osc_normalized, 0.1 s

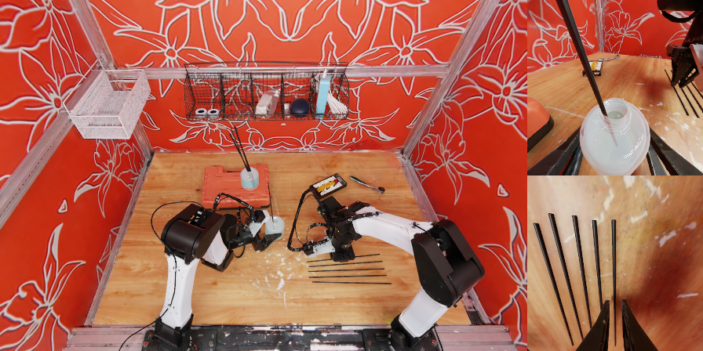R 245 -165 24, -1 -1 -100, 100 10 -1, 16. L 345 35 40, 41 -90 -18, -91 -41 1, 68. Camera -130 69 877, 65 0 -76, 0 -100 0

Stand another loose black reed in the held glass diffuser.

[0.000, 0.002, -0.013, 0.000, 0.000, 0.000, 0.65, 0.000, 0.000, 0.000, 0.000, 0.000, 0.000, -0.28]
